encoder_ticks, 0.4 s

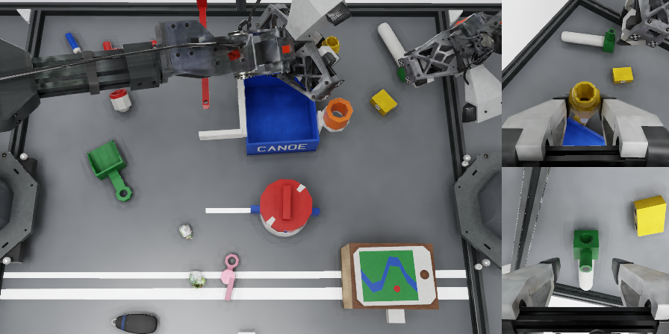R joints -59 -10 51 -10 33 -164, 258 -324 69, 29 12 -95, -39 92 0, 54. L joints 17 29 -13 26 30 -35, 226 -131 177, 42 -62 -66, -83 -55 -1, 28. Camera -158 -16 821, 29 1 -96, 0 -100 -1
1379,1937,2623,1940,2420,186,54,2237,2380,1897,2347,2386,1653,28

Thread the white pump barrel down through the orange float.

1379,1937,2623,1940,2420,186,56,2241,2369,1892,2355,2380,1652,0
